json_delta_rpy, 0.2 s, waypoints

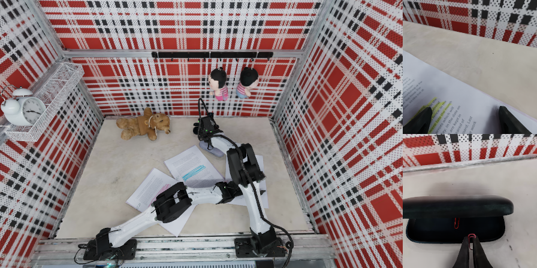R 590 -123 60, 73 -9 -67, -12 -99 0, 7. L 275 -360 13, 35 -83 -43, -92 -38 0, 80. Camera -112 -52 899, 63 -2 -78, -2 -100 1

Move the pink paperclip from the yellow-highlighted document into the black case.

{"right": {"position": {"x": 16.3, "y": -1.9, "z": -17.1}, "rotation": {"roll": -0.1, "pitch": -2.0, "yaw": 0.0}, "grip": 0.05}, "left": {"position": {"x": -1.9, "y": 3.8, "z": -12.8}, "rotation": {"roll": 2.1, "pitch": 1.0, "yaw": 0.0}}}
